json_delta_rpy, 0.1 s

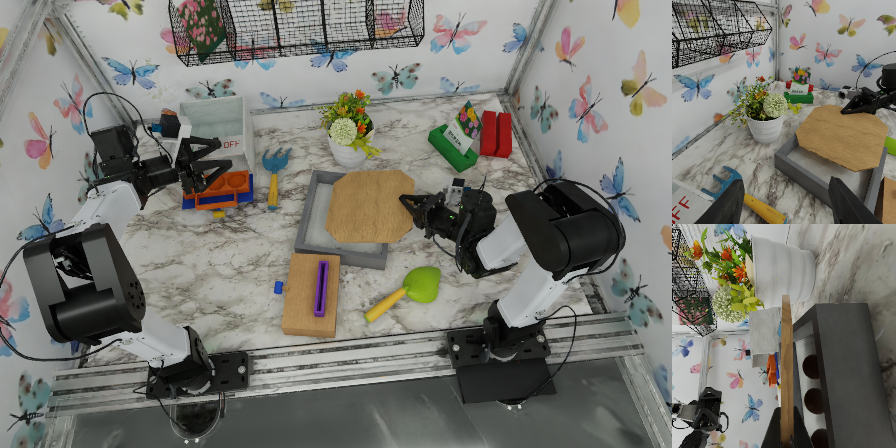R 322 -166 100, 75 62 -24, -16 -18 -97, 6. L 370 221 255, 38 -91 -14, -92 -39 2, 60. Camera -170 22 860, 51 -3 -86, -9 -100 -3

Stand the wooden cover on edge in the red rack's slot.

{"right": {"position": {"x": 0.8, "y": 0.7, "z": 6.2}, "rotation": {"roll": 0.0, "pitch": 0.3, "yaw": -0.1}, "grip": 0.00}, "left": {"grip": 0.64}}
